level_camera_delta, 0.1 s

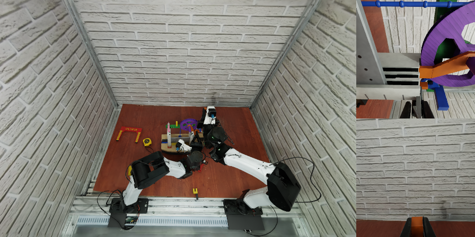R 153 563 498, -4 -16 99, 100 0 4, 14. L 123 737 443, 14 0 99, -1 -100 1, 14. Camera 915, 1 79 62, 100 -2 0

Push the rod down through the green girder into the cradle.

R498499498500499501497 L499501500500499500514
